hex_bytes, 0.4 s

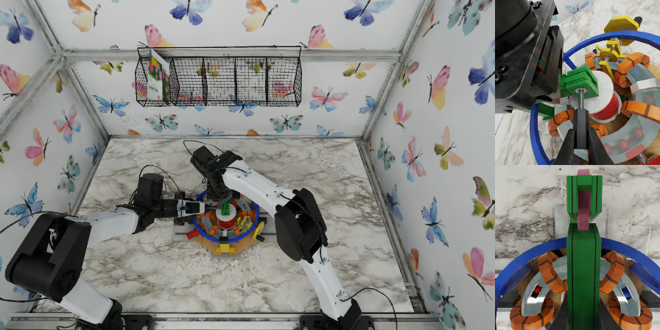R -70 769 492, 1 95 31, 100 -1 0, 22. L -138 765 442, 86 44 27, 1 50 -87, 15. Camera 883, 0 78 63, 100 0 0

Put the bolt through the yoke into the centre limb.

7F37F88117F78197F5CCE817803829800800800FFF
